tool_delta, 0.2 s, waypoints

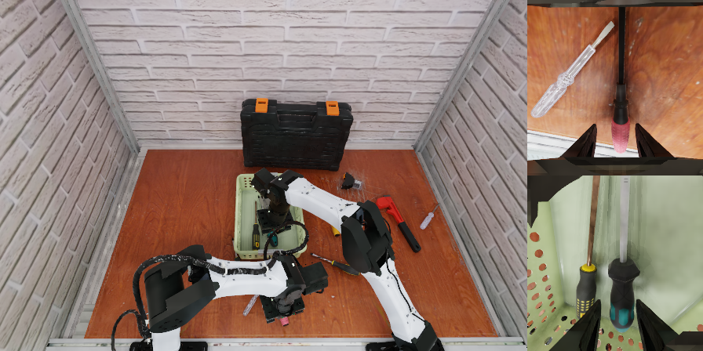R 23 857 471, -17 98 -5, 95 18 27, 44. L 46 872 234, -2 100 -2, 96 3 29, 51. Camera 891, 0 77 64, 100 0 0

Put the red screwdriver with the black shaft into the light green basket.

R499501503499499500501 L501506507499500500500
